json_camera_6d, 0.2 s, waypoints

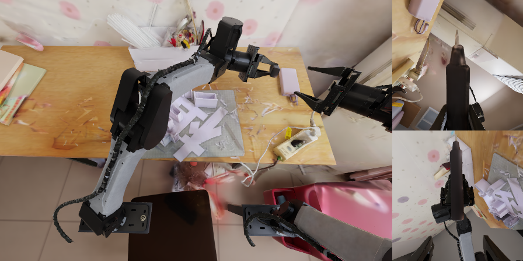R 283 -126 402, -64 -52 57, -19 82 54, 62. L 241 -198 496, 98 14 13, 19 -81 -55, 25. Camera 1291, -1 -40 -92
{"right": {"position": [0.283, -0.126, 0.402], "rotation": [0.744, -0.240, 0.624, -0.185, 0.823, 0.537], "gripper": 0.062}, "left": {"position": [0.241, -0.198, 0.496], "rotation": [-0.027, -0.563, 0.826, 0.188, -0.814, -0.549], "gripper": 0.025}}

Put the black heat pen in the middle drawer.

{"right": {"position": [0.281, -0.133, 0.394], "rotation": [0.740, -0.282, 0.611, -0.169, 0.802, 0.574], "gripper": 0.062}, "left": {"position": [0.246, -0.203, 0.492], "rotation": [-0.040, -0.580, 0.814, 0.160, -0.807, -0.568], "gripper": 0.000}}
